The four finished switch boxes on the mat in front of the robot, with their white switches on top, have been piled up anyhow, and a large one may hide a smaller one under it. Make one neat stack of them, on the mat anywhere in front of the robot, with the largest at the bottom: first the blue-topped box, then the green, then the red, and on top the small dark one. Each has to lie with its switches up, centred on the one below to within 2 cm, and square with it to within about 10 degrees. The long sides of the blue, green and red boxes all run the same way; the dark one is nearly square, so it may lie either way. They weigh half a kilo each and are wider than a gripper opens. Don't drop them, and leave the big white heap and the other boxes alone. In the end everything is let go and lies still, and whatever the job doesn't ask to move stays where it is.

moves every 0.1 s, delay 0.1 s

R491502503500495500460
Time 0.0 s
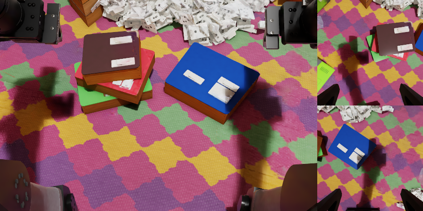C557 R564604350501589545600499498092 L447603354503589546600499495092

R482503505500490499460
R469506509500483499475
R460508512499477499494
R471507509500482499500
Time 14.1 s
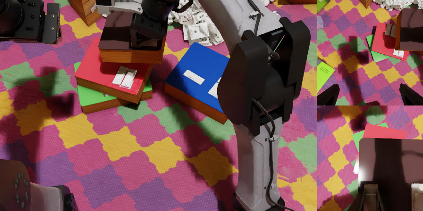C557 R492624370459591507511498599021 L447603354503589546600499495092

R548497495500523499490
R545500497501521499490
R547500498502522498490 L508507504500502500479
R548499498503522498490 L515514508501503500479
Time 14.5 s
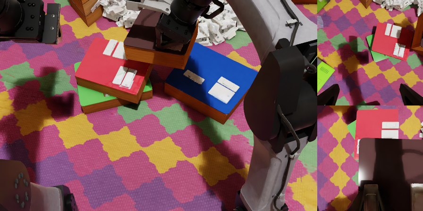C557 R505623368460591513530500595021 L447603354503589545600499495087

R545499498503521498490 L519518511501504500489
R544501497503521498490 L522520515503503500500
R542503497503520498490 L524518519505503500500
R543505497502520499490 L526521521506503500500
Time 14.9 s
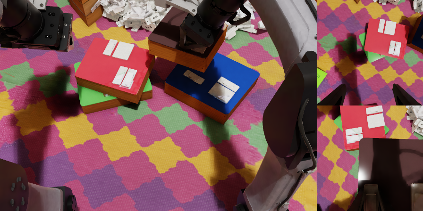C557 R518623368462590521547499588021 L454611356508591541599497488071

R535504498502516498490 L519513518507502500500
R535504499502516498490 L518514519507501501500
R535505498503517498490 L520515521507502501500
R540507496502519498490 L525521522506503500500
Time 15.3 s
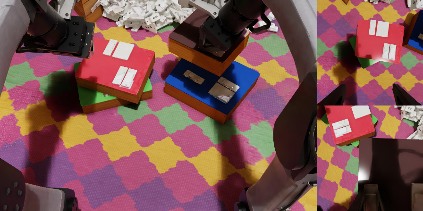C557 R528624368465590527560499580021 L462619360511590542598496482071

R535506496502516498490 L519517520506502500500
R535506497502516498490 L519520522505501500500
R536508498502517498490 L522523524505502500500
R541510496502519498490 L526528525505503500500
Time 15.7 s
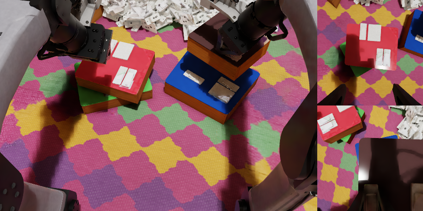C557 R539626367469590532571500571021 L469625364514589544597496477071

R534508496502516498490 L520523521504502501500
R534509497502516498490 L520522521505501500500
R535510497503517498490 L521523522505502500500
R541513496502519498490 L524530522505503500500
